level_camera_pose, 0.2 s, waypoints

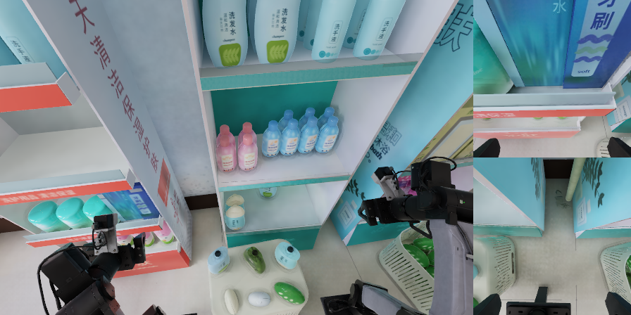R 399 583 314, -5 89 45, 99 0 12, 92. L -329 575 235, -9 55 83, 99 1 11, 92. Camera 884, -2 73 68, 100 3 0
R600646329495589545599500512092 L418644309491555583599501511092

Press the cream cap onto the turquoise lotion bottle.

R598646328495589545599500512060
